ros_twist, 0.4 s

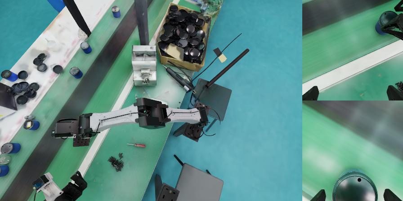R 512 102 50, 43 27 -86, 53 -85 0, 77. L 405 268 138, 53 -23 -82, -39 -92 1, 93. Camera 153 3 778, 15 -28 -95, -90 -43 -2

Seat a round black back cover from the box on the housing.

right_twist: {linear: {x: -0.030, y: -0.019, z: 0.087}, angular: {x: 0.00, y: 0.01, z: 0.00}}
right_gripper: {position: 0.079}
left_twist: {linear: {x: 0.000, y: 0.000, z: 0.000}, angular: {x: 0.00, y: 0.00, z: 0.00}}
left_gripper: {position: 0.094}
